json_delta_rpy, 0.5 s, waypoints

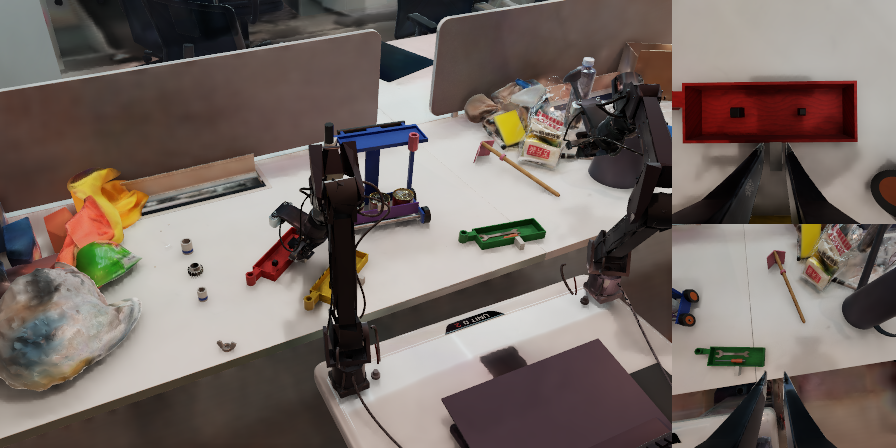R 214 -380 226, 56 -6 -82, -11 -99 0, 17. L 374 258 19, 34 26 -90, 62 -79 0, 22. Camera -663 619 930, 73 -32 -60, -40 -92 0

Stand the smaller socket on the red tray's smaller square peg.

{"right": {"position": {"x": 0.1, "y": 0.0, "z": -0.1}}, "left": {"position": {"x": -10.3, "y": 6.1, "z": 35.6}, "rotation": {"roll": 0.0, "pitch": -0.8, "yaw": -2.4}, "grip": 0.33}}
